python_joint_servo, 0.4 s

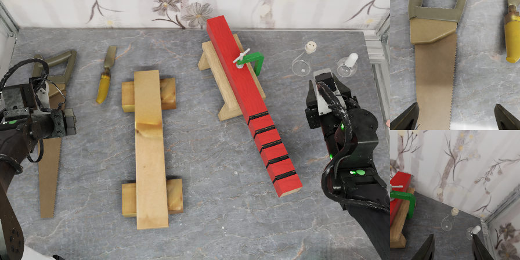R joints 5 74 39 26 1 -23, 420 -272 250, 98 6 -16, 12 -91 39, 45. L joints 11 97 59 -21 5 3, 401 377 77, 52 3 -86, 12 -99 4, 93. Camera -1 -1 958, 40 1 -92, 1 -100 -1
right.servo_j([0.088, 1.284, 0.678, 0.448, 0.026, -0.394])
right.gripper.move(0.045)
left.servo_j([0.190, 1.698, 1.027, -0.359, 0.081, 0.049])
left.gripper.move(0.093)

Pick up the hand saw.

right.servo_j([0.362, 1.251, 0.823, 0.309, 0.248, -0.865])
right.gripper.move(0.044)
left.servo_j([0.243, 2.039, 1.550, -0.952, 0.030, 0.155])
